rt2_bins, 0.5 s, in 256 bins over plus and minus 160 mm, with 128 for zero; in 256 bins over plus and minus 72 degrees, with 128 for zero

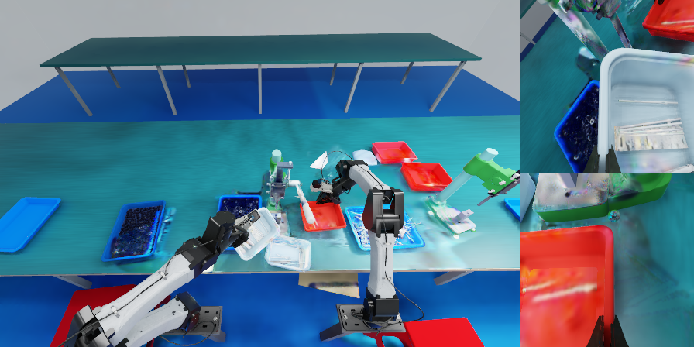R 436 -207 83, -9 62 -78, 100 3 -9, 6. L 270 122 208, 74 -41 -53, -66 -58 -47, 6. Camera -107 59 876, 68 0 -74, -1 -100 -1

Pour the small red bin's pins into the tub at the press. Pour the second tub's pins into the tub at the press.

0 127 127 100 129 131 127 255 134 38 120 161 107 67 255
